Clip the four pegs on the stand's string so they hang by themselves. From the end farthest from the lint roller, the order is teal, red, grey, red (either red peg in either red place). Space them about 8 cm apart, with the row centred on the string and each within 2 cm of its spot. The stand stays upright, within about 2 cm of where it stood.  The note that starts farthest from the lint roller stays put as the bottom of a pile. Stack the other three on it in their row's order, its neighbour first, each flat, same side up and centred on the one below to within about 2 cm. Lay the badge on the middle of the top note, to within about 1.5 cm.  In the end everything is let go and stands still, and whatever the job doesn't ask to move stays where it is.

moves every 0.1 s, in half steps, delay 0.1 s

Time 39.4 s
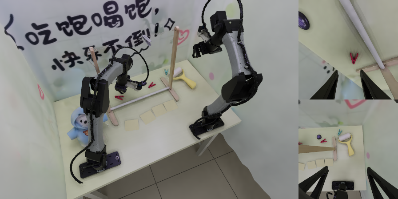C554 R571648430483589543593501536093 L460702409488598518482515403050

L487538482483500505500
L485540482483500505500
L487536482483500505500
L491530481485502505500
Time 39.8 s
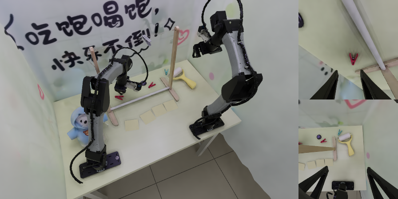C554 R571648430483589543593501536093 L459704409487598516483513402050

L494526481487502504500
L494522481487502504500
L494522481487502504500
L494522481487502504500
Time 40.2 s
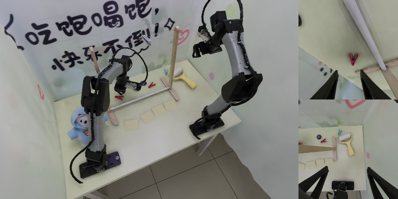C554 R571648430483589543593501536093 L459705409487598515483513402050

L497522482489502504500
L498514486490502502500
L498506490
L499502494
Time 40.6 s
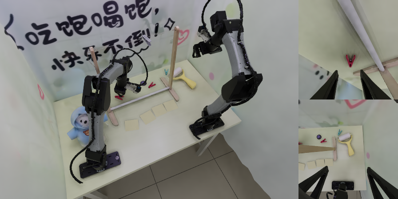C554 R571648430483589543593501536093 L458708408486598510483508402050

hold
hold
hold
hold
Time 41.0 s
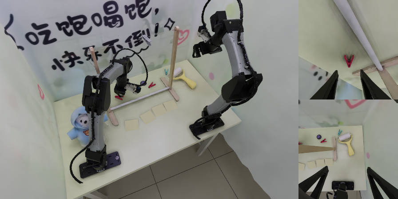C554 R571648430483589543593501536093 L458708407485599509482506402050

L501520504
L499536504502498500500
L499546504
L498548500
L498542502
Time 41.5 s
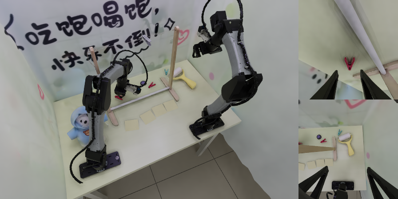C554 R571648430483589543593501536093 L458711407485599509482506402050

L498534502
L498530502
L496530501
L498530500
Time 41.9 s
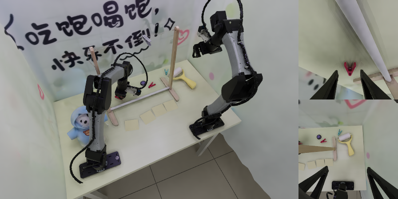C554 R571648430483589543593501536093 L458715408485598510482507402050

L497526496
L497526496
L497526496
L497522496
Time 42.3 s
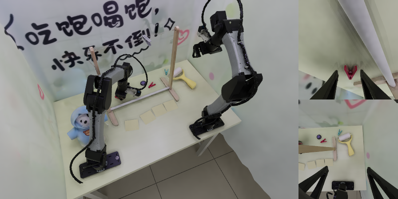C554 R571648430483589543593501536093 L458718408486598510483507402050

L497518496
L497514494
L497512494
L497512494
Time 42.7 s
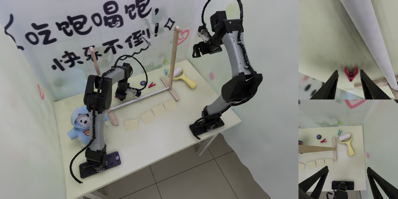C554 R571648430483589543593501536093 L458719408486598510483508402050

L499512494
L499510494
L499506496
hold
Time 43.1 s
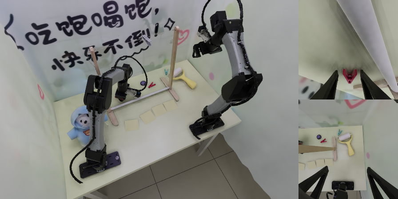C554 R571648430483589543593501536093 L458720408485598510483507402050

hold
hold
hold
L500498502500500500460
L500498502500500500460
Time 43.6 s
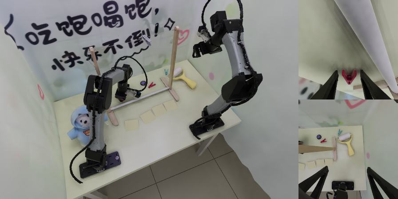C554 R571648430483589543593501536093 L457721407485598509483507402041

L500498502500500500478
hold
hold
hold
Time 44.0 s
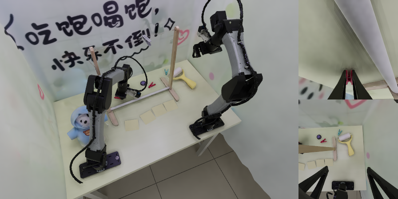C554 R571648430483589543593501536093 L457721407485598509483507402015

L508466501504500501506
L516434501508502501500
L535396500522506498500
L553362503536510496500
L549376501533510494500
L530416499522506496500
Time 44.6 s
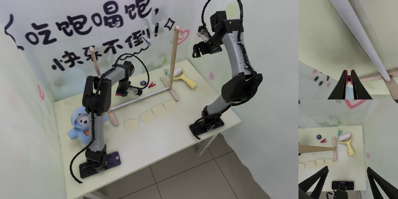C554 R571648430483589543593501536093 L462710408487597518479515403015

L507468495508500499500
L497492494
L497494494
L497494494
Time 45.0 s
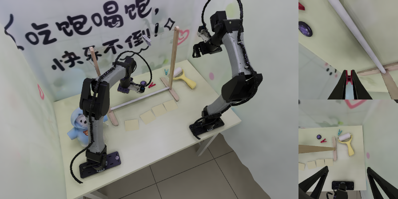C554 R571648430483589543593501536093 L465703408488596523477520405015

L497494496
L499492496
L500490498
L500490500
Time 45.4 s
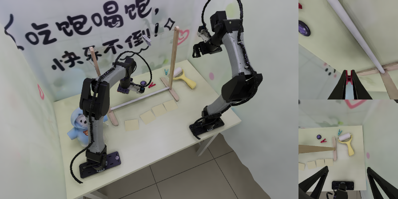C554 R571648430483589543593501536093 L464704407488597523478520404015

L502490500
L500490502
L500492502
L500496502
hold
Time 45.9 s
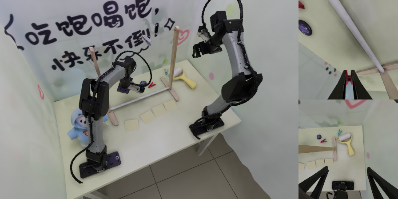C554 R571648430483589543593501536093 L464703407488596524478521405015

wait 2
L520464496513506496500
L539428493528512489500
L551396489540516483500
L561378491547520477500
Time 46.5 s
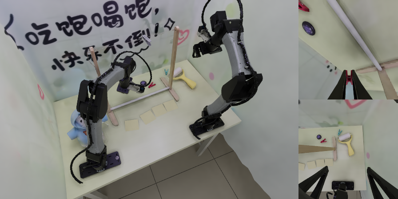C554 R571648430483589543593501536093 L466698405490595529477526406015

L558382494546520475500
L553394490544522472500
L549400489541524470500
L547398487541526468500
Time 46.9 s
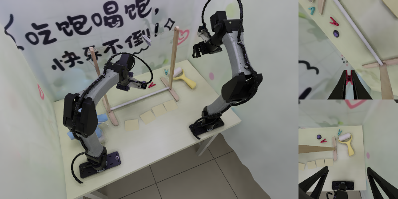C554 R571648430483589543593501536093 L471679401503586551474550417015

L547390489543526468500
L547388491545526467500
L548388495545526469500
L550388497548526471500
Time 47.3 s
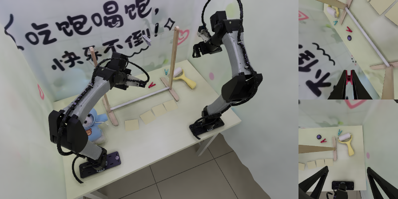C554 R571648430483589543593501536093 L475662397519573566476569432015

L554386496548526473500
L558382494550526473500
L561376487552526472500
L562372481552526470500
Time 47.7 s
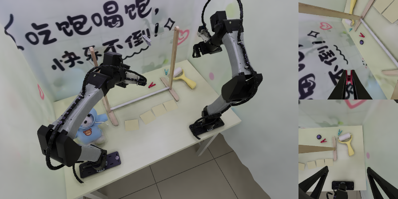C554 R571648430483589543593501536093 L480647394534554577479584450015

L558370473552526470500
L553366468553526470500
L544366464552526470500
L538364463551526468500
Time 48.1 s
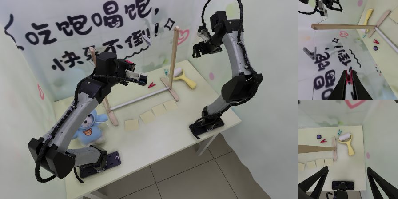C554 R571648430483589543593501536093 L486630388547532582486595472015

L520374486548524471500
L506388509544524476500
L506424519531518482500
L511448516522514488500
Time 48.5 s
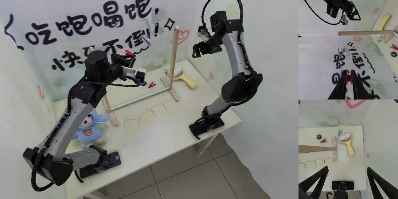C554 R571648430483589543593501536093 L486615386556510582496600491015

L521464506515514493500
L519470505511510494500
L515474505511508494500
L513474506511506494500
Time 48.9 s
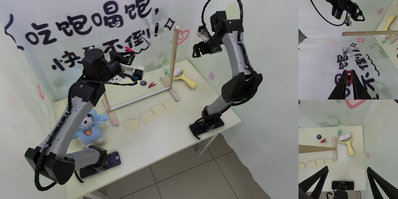C554 R571648430483589543593501536093 L487613387560505580498600495015

L509476506509504496500
L505480503508502497500
L502484502
L500486498
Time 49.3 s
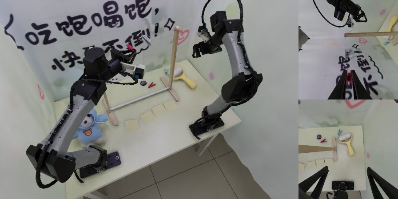C554 R571648430483589543593501536093 L488611388561502579499600498015

L498490498
hold
hold
hold
